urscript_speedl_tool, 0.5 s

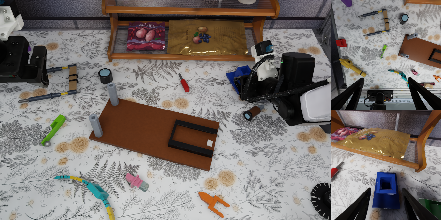R 240 550 516, -27 50 82, 95 1 31, 66. L -264 359 324, 0 97 25, 100 0 3, 95. Camera 590, 1 81 59, 100 -1 0

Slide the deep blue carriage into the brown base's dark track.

speedl(in_tool([-0.001, -0.001, 0.029, 0.00, 0.00, 0.00]), a=5) # right
rq_move(81) # right
speedl(in_tool([0.000, 0.000, 0.000, 0.00, 0.00, 0.00]), a=5) # left
rq_move(0) # left
